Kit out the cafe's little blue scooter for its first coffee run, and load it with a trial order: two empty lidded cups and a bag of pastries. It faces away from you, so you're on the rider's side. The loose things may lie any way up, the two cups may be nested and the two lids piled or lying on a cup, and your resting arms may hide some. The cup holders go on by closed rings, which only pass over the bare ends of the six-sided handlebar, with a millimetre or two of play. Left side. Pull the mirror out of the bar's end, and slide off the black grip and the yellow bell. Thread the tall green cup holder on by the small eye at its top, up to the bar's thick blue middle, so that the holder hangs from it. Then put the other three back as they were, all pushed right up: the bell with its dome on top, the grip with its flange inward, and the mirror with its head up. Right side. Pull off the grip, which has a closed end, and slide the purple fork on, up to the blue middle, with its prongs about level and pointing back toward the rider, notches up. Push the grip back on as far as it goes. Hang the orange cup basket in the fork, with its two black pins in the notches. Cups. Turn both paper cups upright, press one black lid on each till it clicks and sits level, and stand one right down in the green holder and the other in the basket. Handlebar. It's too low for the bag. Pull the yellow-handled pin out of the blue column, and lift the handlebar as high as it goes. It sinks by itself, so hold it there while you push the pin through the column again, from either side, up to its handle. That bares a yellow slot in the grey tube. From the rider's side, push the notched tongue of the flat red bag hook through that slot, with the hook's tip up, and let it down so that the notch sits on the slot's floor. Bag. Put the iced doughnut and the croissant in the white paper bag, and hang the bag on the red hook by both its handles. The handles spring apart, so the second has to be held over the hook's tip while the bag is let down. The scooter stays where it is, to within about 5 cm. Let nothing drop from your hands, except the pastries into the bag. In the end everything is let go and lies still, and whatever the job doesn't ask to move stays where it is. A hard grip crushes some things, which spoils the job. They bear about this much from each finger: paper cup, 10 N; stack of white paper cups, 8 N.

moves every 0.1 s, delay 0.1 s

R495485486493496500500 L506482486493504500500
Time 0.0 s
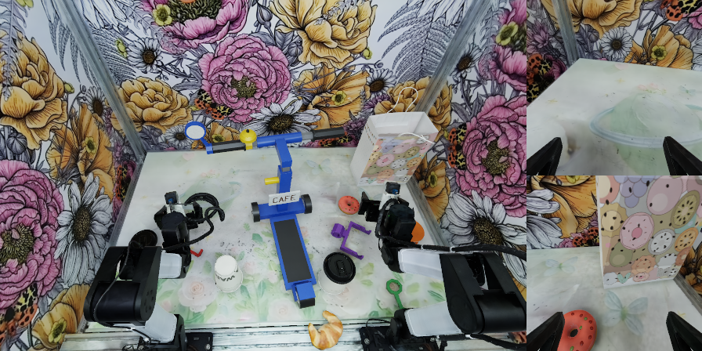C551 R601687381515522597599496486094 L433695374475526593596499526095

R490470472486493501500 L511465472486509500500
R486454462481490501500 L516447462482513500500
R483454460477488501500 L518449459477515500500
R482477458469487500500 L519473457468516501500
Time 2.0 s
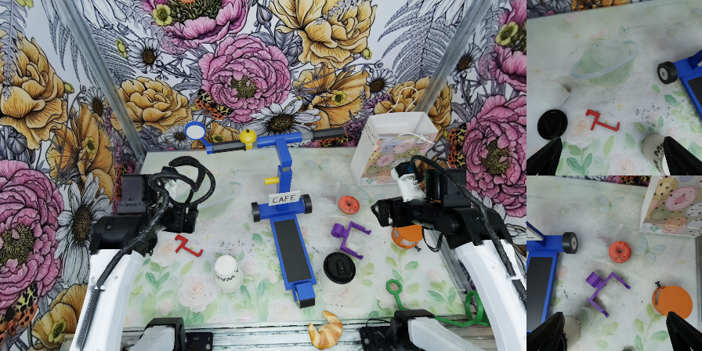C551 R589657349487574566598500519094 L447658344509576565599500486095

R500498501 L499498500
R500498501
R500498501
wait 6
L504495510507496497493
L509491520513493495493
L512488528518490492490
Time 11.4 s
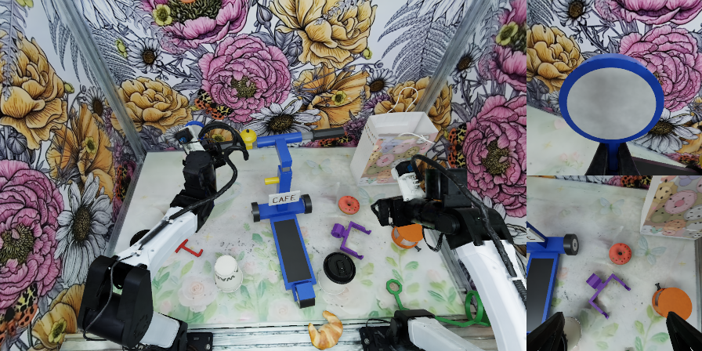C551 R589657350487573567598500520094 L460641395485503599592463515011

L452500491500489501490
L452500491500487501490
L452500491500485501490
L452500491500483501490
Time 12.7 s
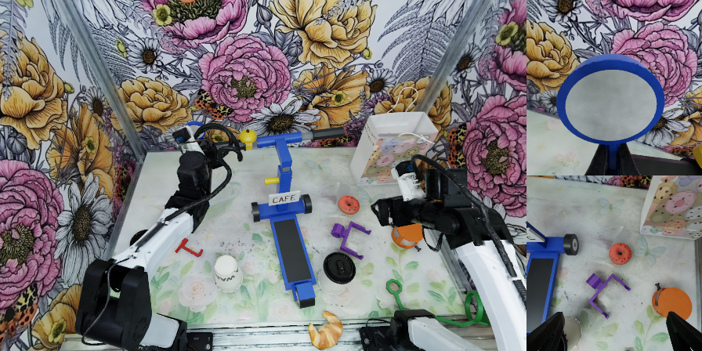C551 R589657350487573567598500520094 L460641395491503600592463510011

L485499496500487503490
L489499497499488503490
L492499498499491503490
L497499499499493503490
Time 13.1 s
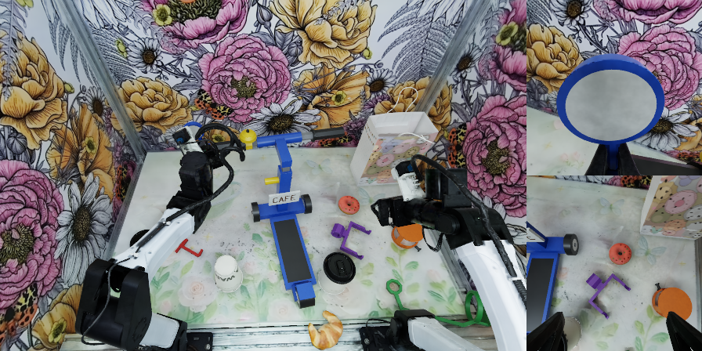C551 R589657350487573567598500520094 L459641394485504599592464516011

L501499500500495503490
L504499501500496502490
L506499502500498502490
L508499502
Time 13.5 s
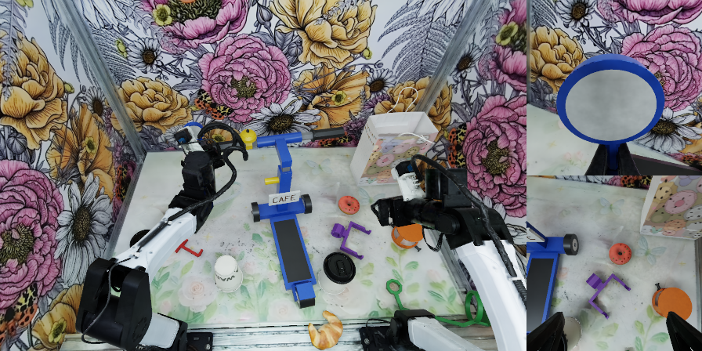C551 R589657350487573567598500520094 L459641394482504598592465519011

L510499503
L510499503500500502490
L509499503
L509499503
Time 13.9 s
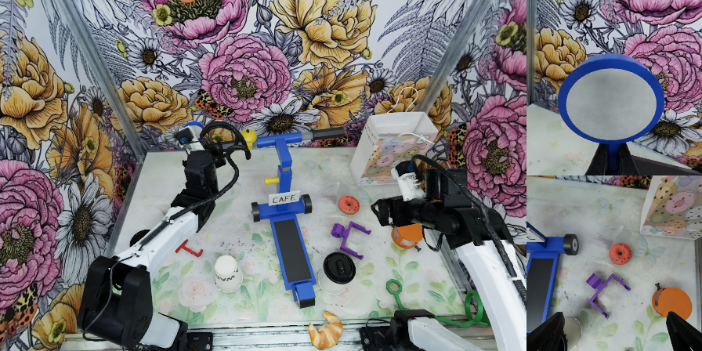C551 R589657350487573567598500520094 L459641394479504598592466521011

L508499502
L508499502
L508499502
L508499502
L508499502
L508499502
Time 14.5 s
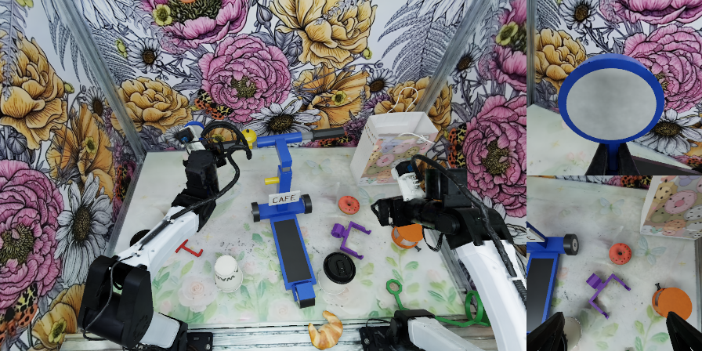C551 R589657350487573567598500520094 L459641394479504598592467521011

L507499502
L507499502
L507499502
L500500500501499501490
L492500499500496501490
L485500497500493501490
L481501496500491501490
L475501494500489502490
L470501493500487502490
L468501492500487502490
L464501492500487502490
L461501491500488502490
L460501491500489501490
L462501491500490501490
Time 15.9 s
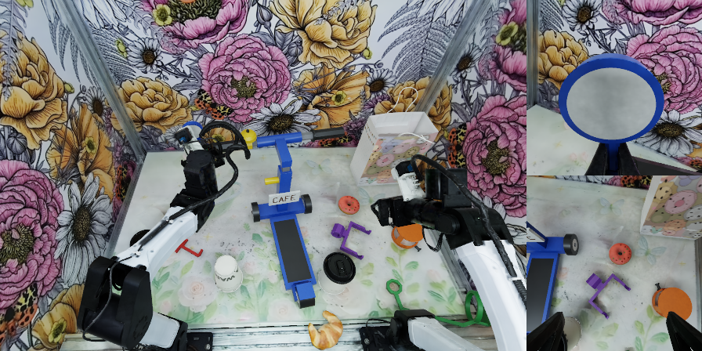C551 R589657350487573567598500520094 L457641394477504597592467523011

L466501491500492501490
L468501492501493501490
L476500491501495501490
L491497491
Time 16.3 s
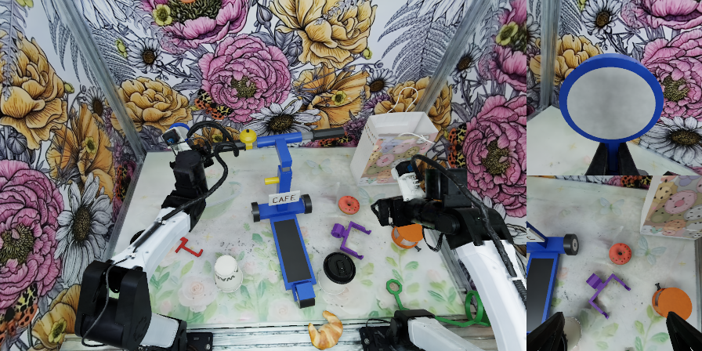C551 R589657350487573567598500520094 L447643394470506595590468530011

L497493491
L497492491
L497492491
L497492491
L497492493
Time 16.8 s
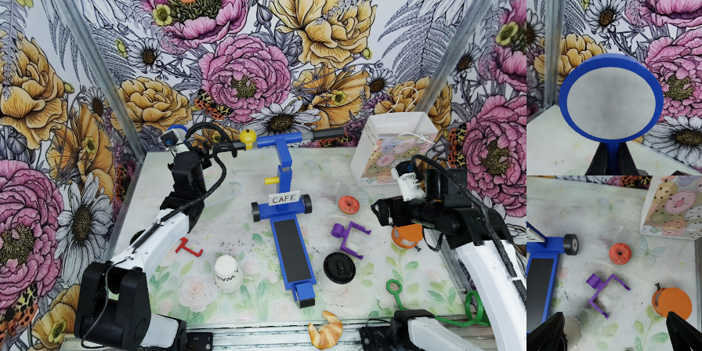C551 R589657350487573567598500520094 L446642392470506595590468530011

L498494496
L499498499
hold
hold
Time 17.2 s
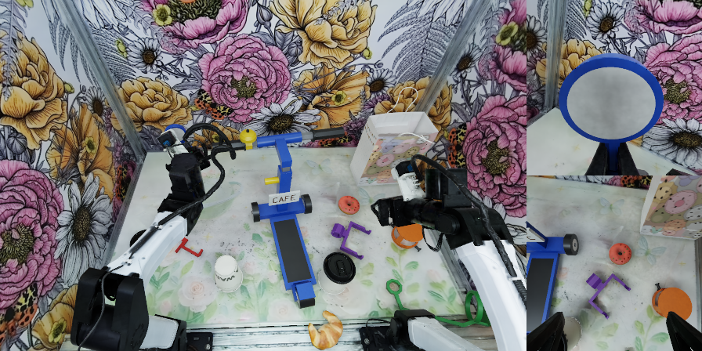C551 R589657350487573567598500520094 L446641391470504595590468530011

hold
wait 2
L504514496491501499490
L509526490484502497490
L513536486476503496490
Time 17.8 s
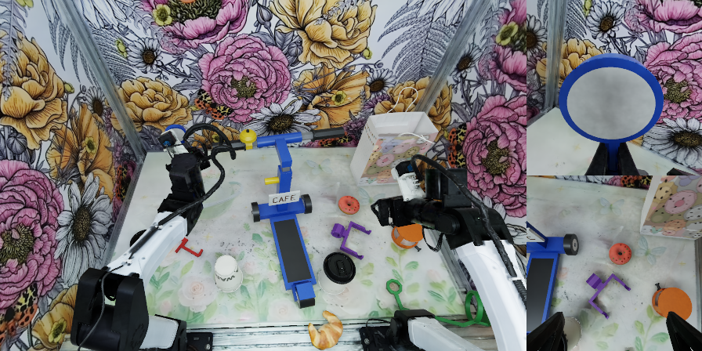C551 R589657350487573567598500520094 L446643391470508595590469531011

L515540483473503495490
L518540482472503494490
L519540481472503494490
L518540479471503494490
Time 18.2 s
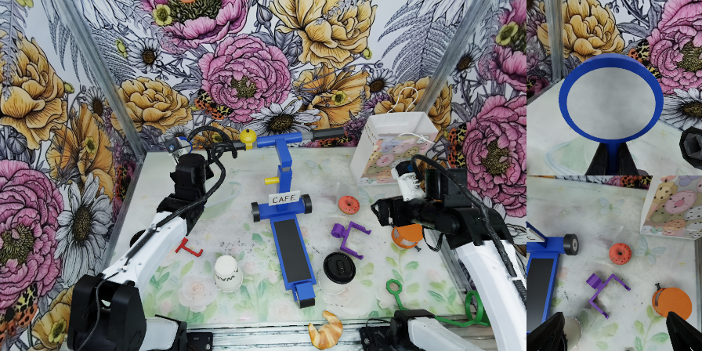C551 R589657350487573567598500520094 L450655386473533590589474536011

L518541478471503494490
L518544478470503494490
L518549478468503494490
L518551477467503495490
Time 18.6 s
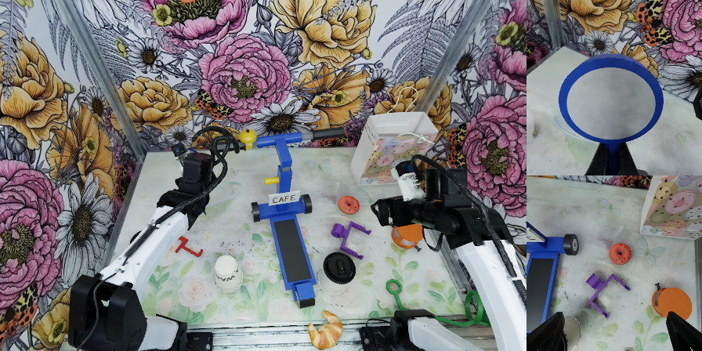C551 R589657350487573567598500520094 L454665381479556580589478539011

L518550476467503495490
L518547474468503495490
L518546473468502495490
L518545472468502496490
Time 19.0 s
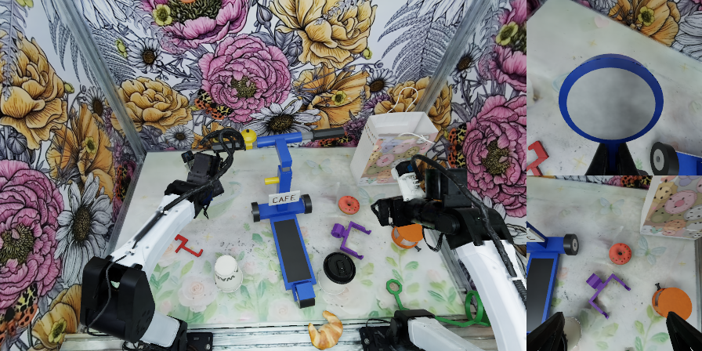C551 R589657350487573567598500520094 L459678376485577562589484542011

L518544471468502496490
L517543470468503496490
L517542468468502496490
L517541468468502496490
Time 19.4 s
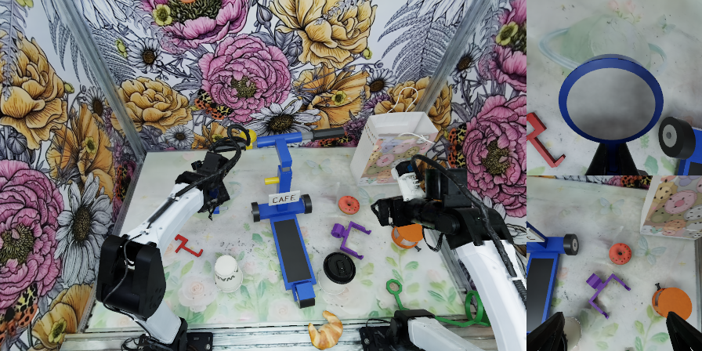C551 R589657350487573567598500520094 L463690370491592539590491543011

L516541467467502496490
L516540466467503496490
L516539465467503497490
L514537466470502497490
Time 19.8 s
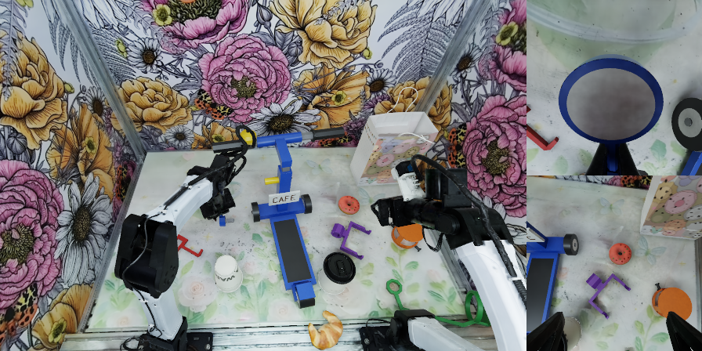C551 R589657350487573567598500520094 L468702365497599514591497542011

L511532469474502498490
L509527471477502499490
L507519475481502500490
L505516480485502501490
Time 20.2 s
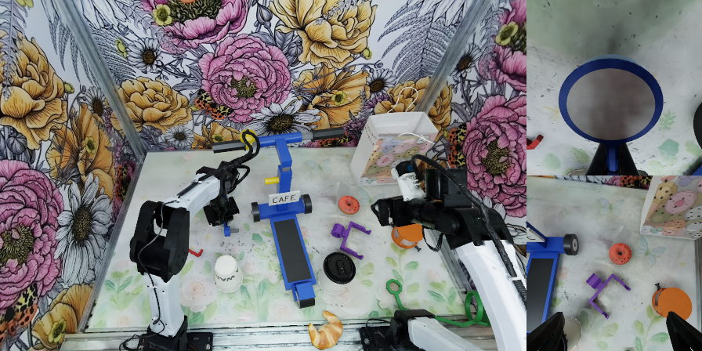C551 R589657350487573567598500520094 L471711361502600498591500541011

L503514482488502501490
L501513483490501502490
L501513484491501502490
L500515483491501503490
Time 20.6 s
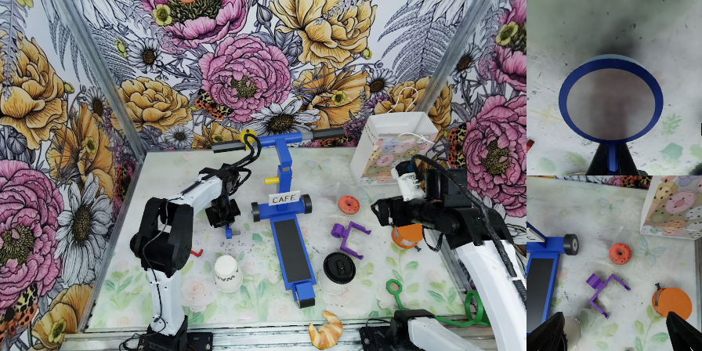C551 R589657350487573567598500520094 L472713362503600496591499541011

L499518481490501503490
L499519480490501503490
L499517480490501503490
L499513481490501503490
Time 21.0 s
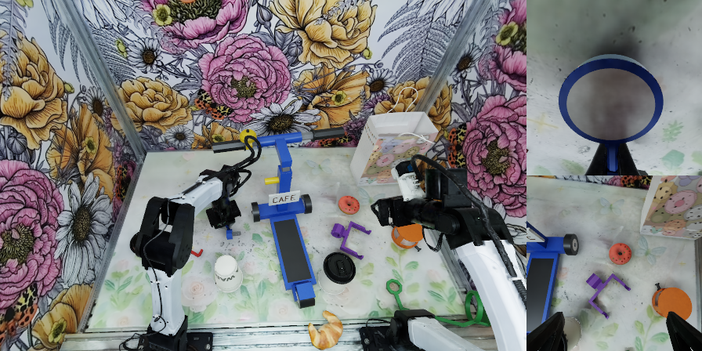C551 R589657350487573567598500520094 L472716362503600496591499541011

L499510481490501503490
L499509480490501503490
L498509480490501503490
L498509480490501504490
L498508481490501503490
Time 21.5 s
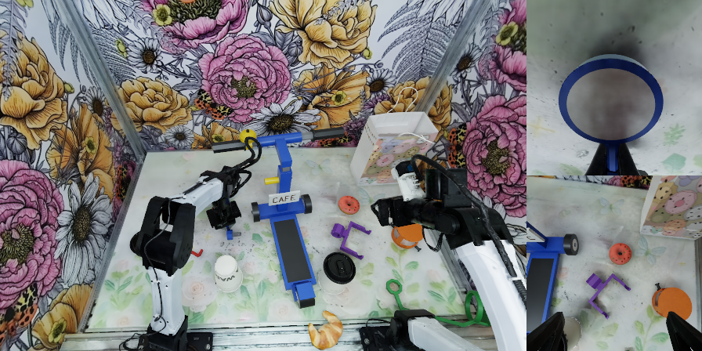C551 R589657350487573567598500520094 L473717361503600495592499540011

L498505483492500503490
L497501488495500502490
L497499493497500501490
L498498497
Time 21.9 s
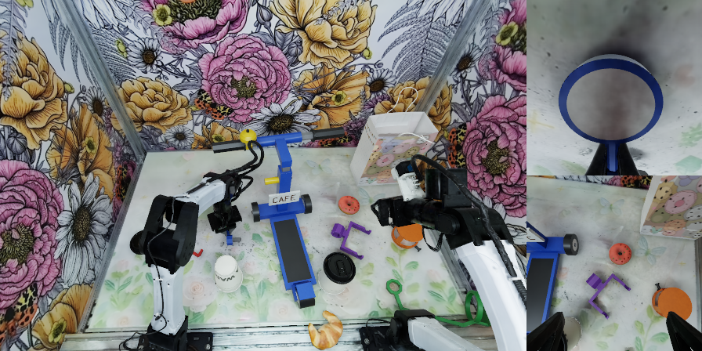C551 R589657350487573567598500520094 L472719357501599488592504539011

L499498499
L499498499
L499498499
L499498499
L499498499
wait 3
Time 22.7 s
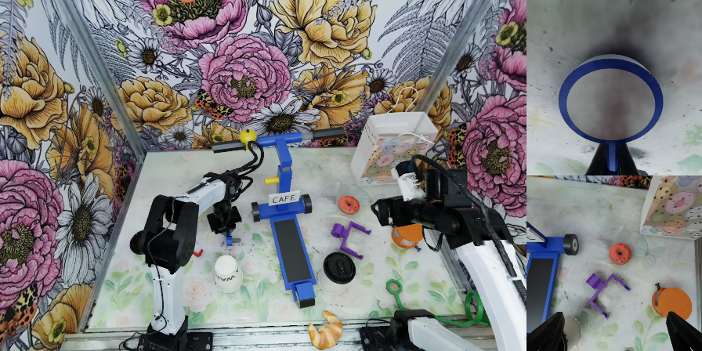C551 R589657350487573567598500520094 L472719356501599487592504539011

hold
hold
L501499502
L501499502501500500519
L501499502501500500519
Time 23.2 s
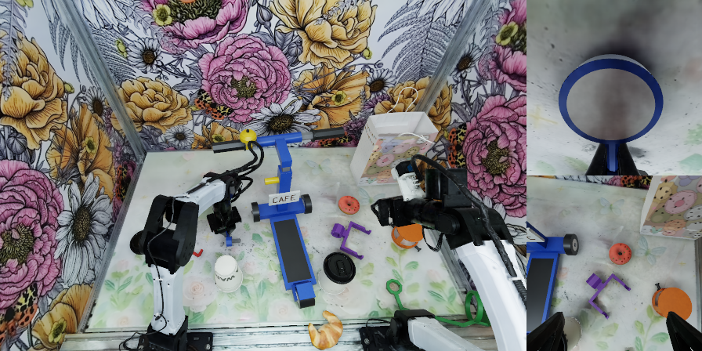C551 R589657350487573567598500520094 L472719356500599486592505539013

L501500503501499500515
L501500505
L501500506
L501500505
L501481507
L501462509
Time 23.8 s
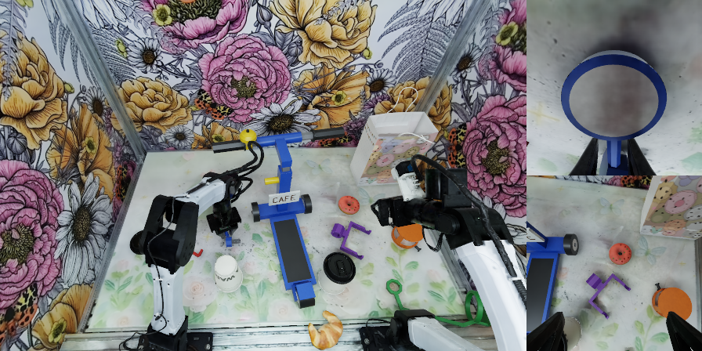C551 R589657350487573567598500520094 L472718356500599486592505539028

L501455510508496498500
L500457505512492496500
L498469499515489495500
L498480500517486494500
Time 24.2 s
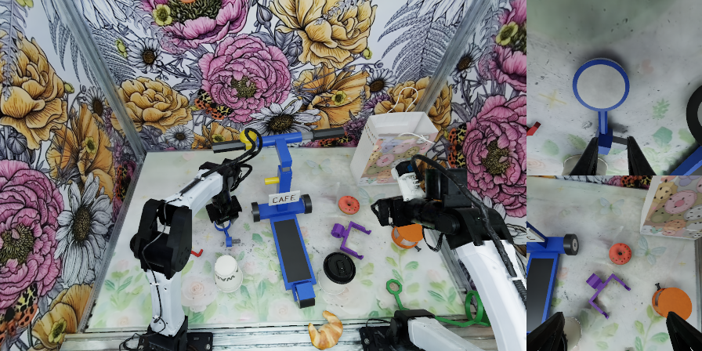C551 R589657350487573567598500520094 L473704360504600498590497543028

L499489505519485492505
L501492511521485491505
L502489515523485490505
L503486517524484490500
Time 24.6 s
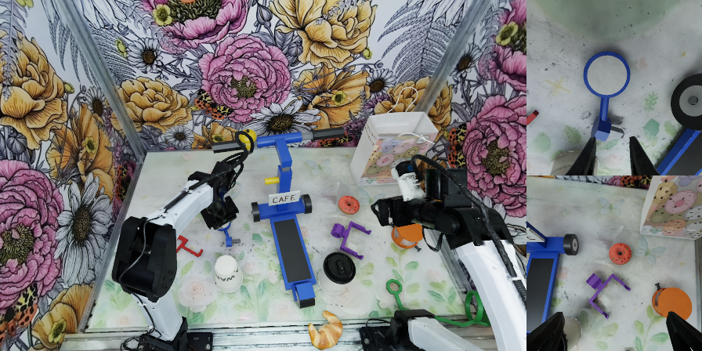C551 R589657350487573567598500520094 L473702358509598515583484553033

L503483518525484489500
L503483517526485489500
L503482517526485489505
L503480517526485488505
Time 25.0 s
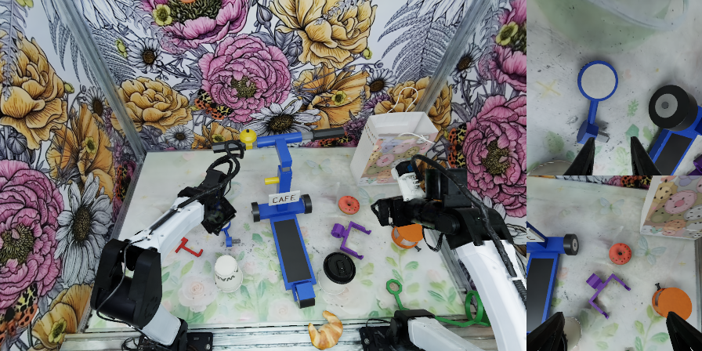C551 R589657350487573567598500520094 L473698359514592537572465560037

L505478519527485488506
L505476519527486488500
L505473519527486488505
L505470520527485488500
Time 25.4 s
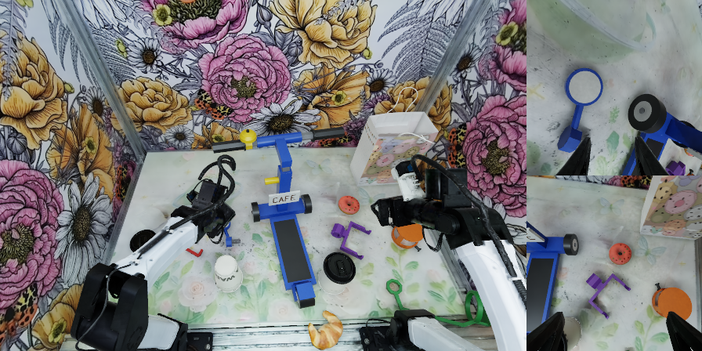C551 R589657350487573567598500520094 L474695361517580557560446559043

L506467522528485488506
L505465523528485488500
L505461525528484487506
L504456526528484487500
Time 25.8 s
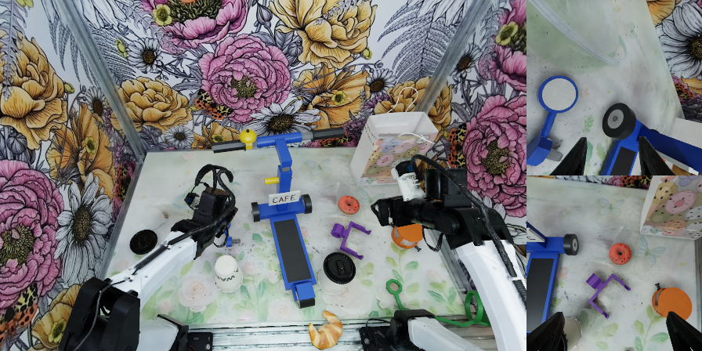C551 R589657350487573567598500520094 L476689365516567573549431553050

L505451527529483487505
L504449526529483487500
L503448526528482487505
L502450526526481487500
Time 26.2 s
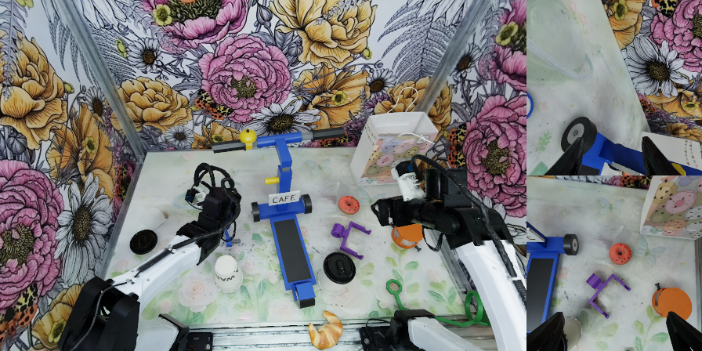C551 R589657350487573567598500520094 L479676372510544589534414538057

L501451525525481487505
L502444525525481485500
L500439523526481483500
L499439521526482482500
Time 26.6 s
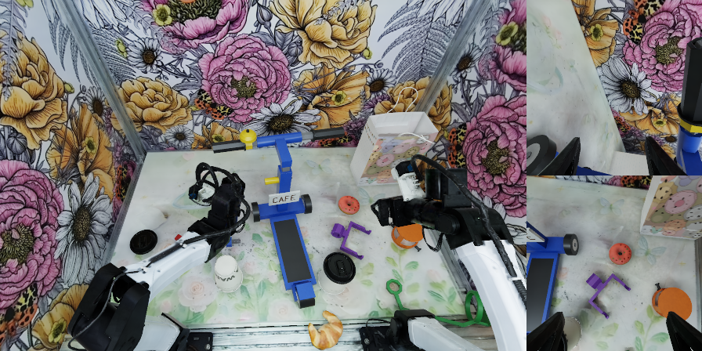C551 R589657350487573567598500520094 L481666379498526596521406526061

L498443518525482482505
L497447515524482482505
L497459510519487486500
L496471504513491490500
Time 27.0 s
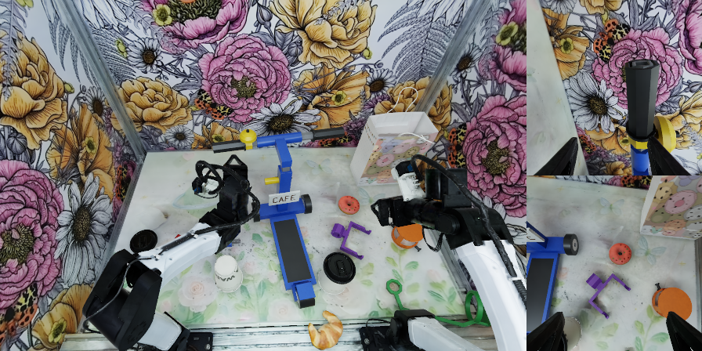C551 R589657350487573567598500520094 L482653385486508599506401509066

L495482501509495494500
L497487500506497496500
L500489501505498496500
L500491501505499497500
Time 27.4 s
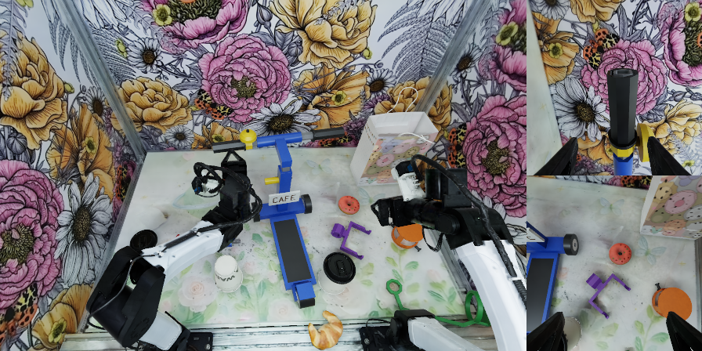C551 R589657350487573567598500520094 L481650385482505598502400505066

L501492501504499497500
L501495500503500498500
L501498500
hold
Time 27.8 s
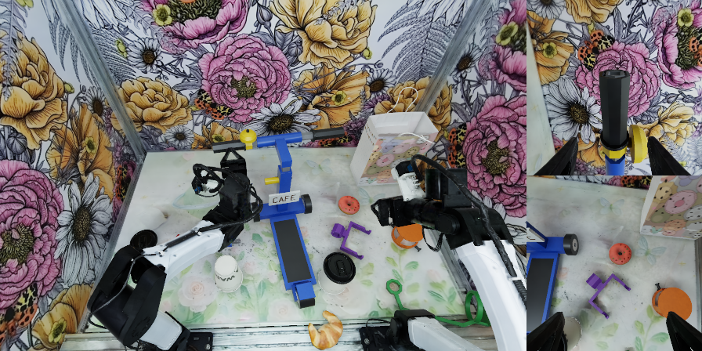C551 R589657350487573567598500520094 L481648385481501598500400501066

hold
hold
L501502500
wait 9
L499501511
L498501520499501501500
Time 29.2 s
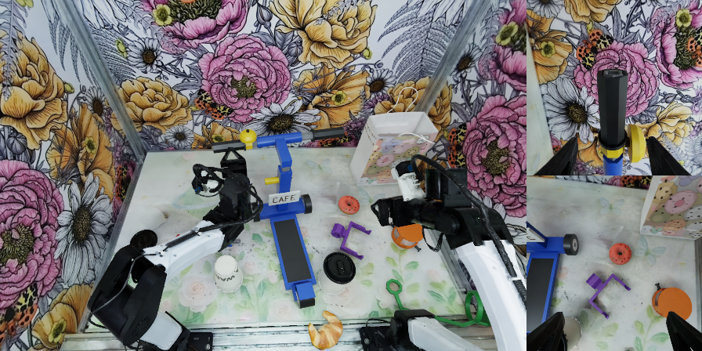C551 R589657350487573567598500520094 L481648386481501598500400501066

L497500525
L495498520
L495496516
L496496514
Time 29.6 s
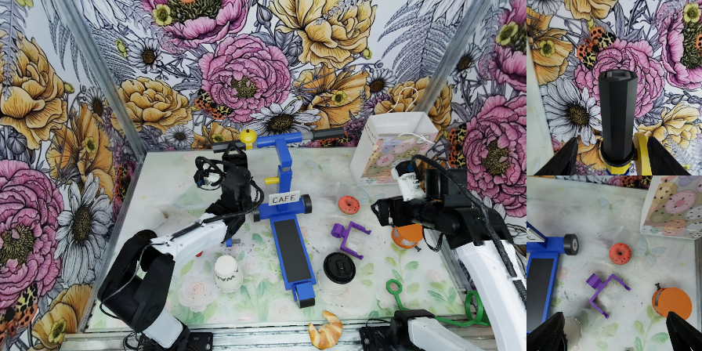C551 R589657350487573567598500520094 L481649392482502598500400503066

L495496514
L494497513
L495497512
L495497512
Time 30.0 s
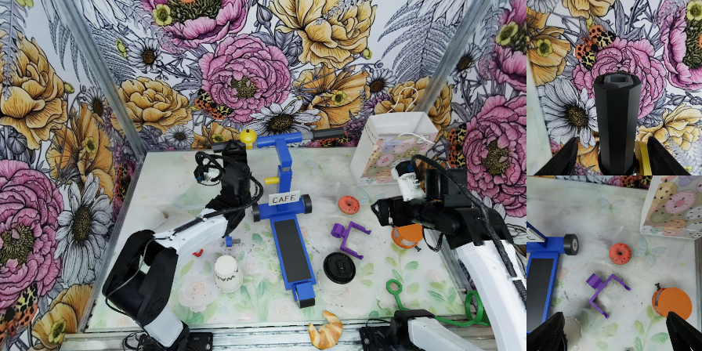C551 R589657350487573567598500520094 L481649395482503598500400503066

L495496512
L495497509
L495497506
L495497504
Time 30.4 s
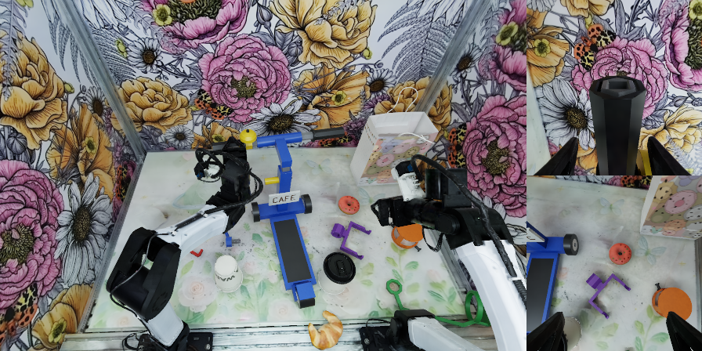C551 R589657350487573567598500520094 L481649398483503598501400503066

L495497503
L495497503
L495497503
L496497503
L498498502
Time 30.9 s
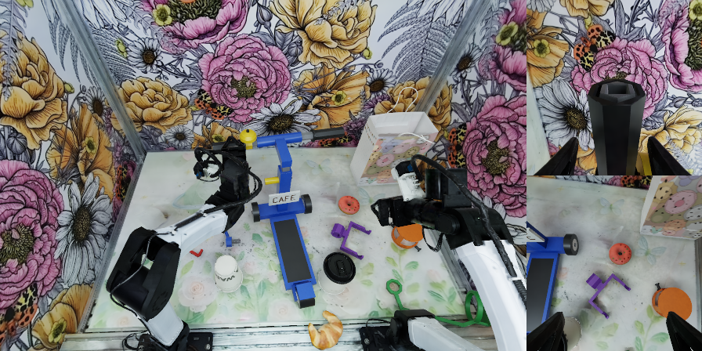C551 R589657350487573567598500520094 L480648398482502598500400502066

hold
hold
hold
L500499500501501500460
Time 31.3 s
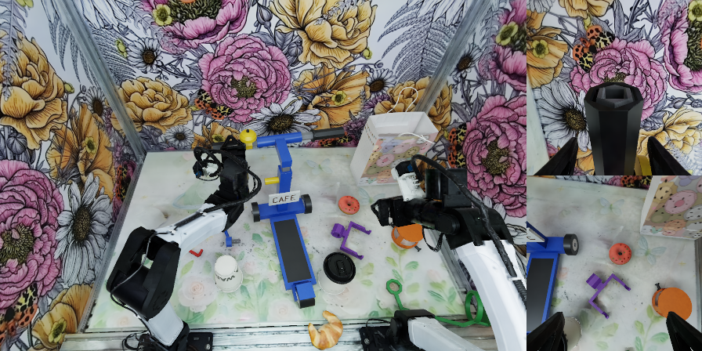C551 R589657350487573567598500520094 L480648399482502598500400502066

L500499500501501500460
L499499500501500500472
L499501499500500500488
L499501499500500500488
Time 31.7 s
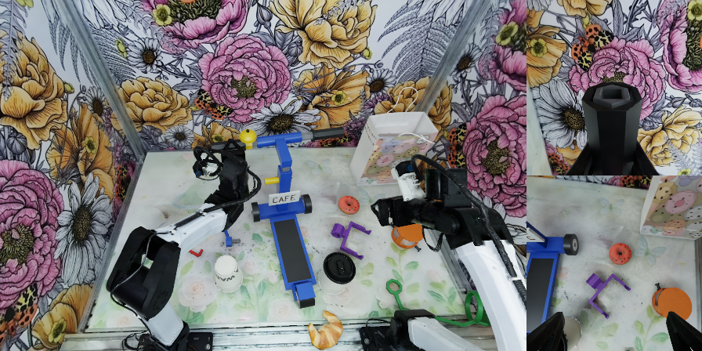C551 R589657350487573567598500520094 L480648399483502599500400502032

L499501499500500500488
L492501499500497500490
L485500499500494500490
L477500498500492500490
L472500498500491500490
L469500497500491500490
L467500496500491500490
L465500496500491500490
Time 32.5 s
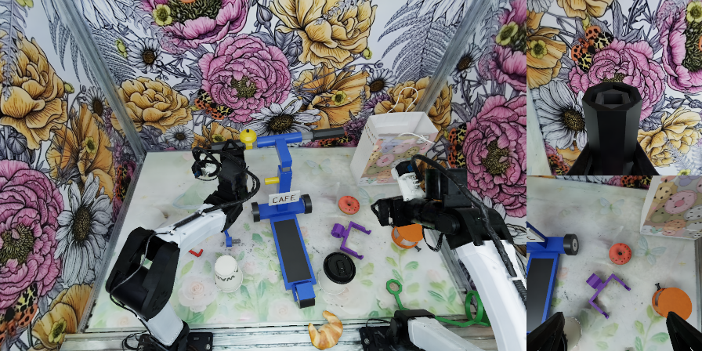C551 R589657350487573567598500520094 L478648398482501598500400501032

L466500497500491500490
L468500497500492500490
L468500497499492500490
L467500496499492500490
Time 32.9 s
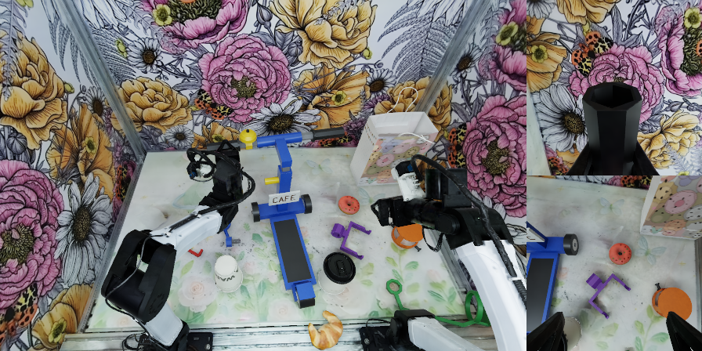C551 R589657350487573567598500520094 L475648398482501598500400501032

L469500497499492500490
L473500497499492500490
L476500498500492500490
L477500498500492500490
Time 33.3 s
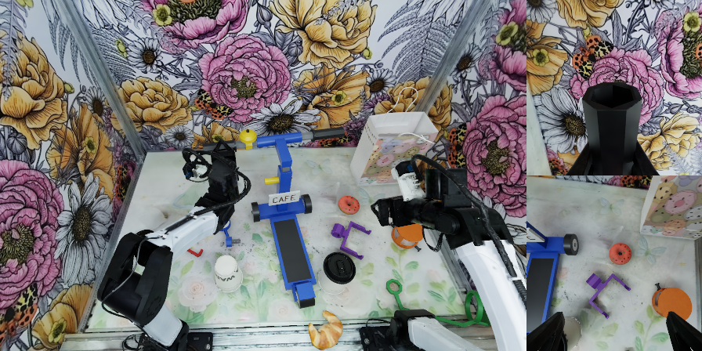C551 R589657350487573567598500520094 L473648397482501598500400501032

L477500498500492500490
L477500498500492500490
L477500498499492500490
L477500498499492500490
L477500498499492500490
L470499496500491500490
L464499494500490500490
L455499492500490500490
L453499492500491500490
L460499494500492500490
L465499494500493500490
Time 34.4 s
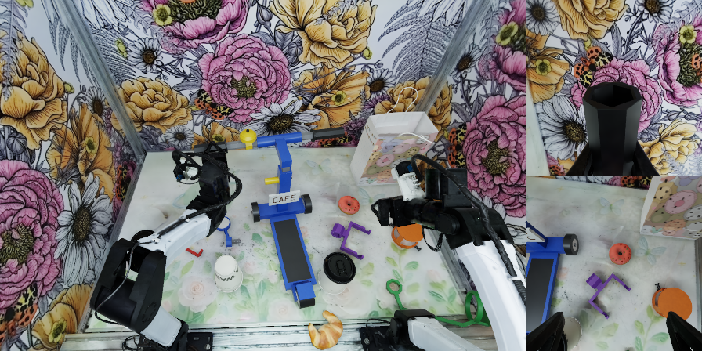C551 R589657350487573567598500520094 L464648396479501598500400501032

L467499495500493500490
L465499494500492500490
L468499494500492500490
L470499495500493500490
